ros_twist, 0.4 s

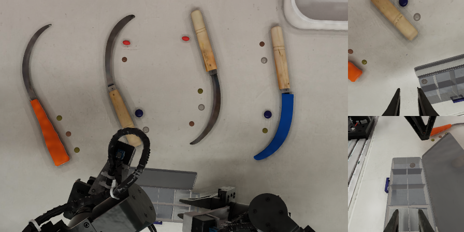R 141 -45 33, 9 88 -47, 100 -9 3, 25. L 190 90 74, 28 -8 -96, -36 -93 -3, 24. Camera 277 0 676, 7 -3 -100, 0 -100 4

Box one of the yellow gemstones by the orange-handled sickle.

right_twist: {linear: {x: 0.000, y: 0.000, z: 0.000}, angular: {x: 0.00, y: 0.00, z: 0.00}}
right_gripper: {position: 0.024}
left_twist: {linear: {x: 0.083, y: 0.105, z: 0.011}, angular: {x: 0.11, y: 0.14, z: -0.38}}
left_gripper: {position: 0.025}
